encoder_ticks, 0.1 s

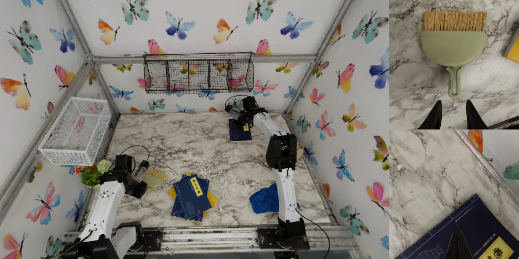R joints 10 144 129 -41 -13 -40, 606 -186 69, 50 30 -81, 72 -66 20, 0. L joints 6 60 40 -56 8 29, 193 304 86, 25 -11 -96, -40 -92 0, 31. Camera -122 64 878, 64 -1 -77, -2 -100 0
2167,3692,3520,1578,1902,1591,0,2117,2731,2500,1407,2143,2380,31

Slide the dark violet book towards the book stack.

2101,3698,3532,1574,1914,1620,0,2117,2731,2500,1407,2143,2380,32
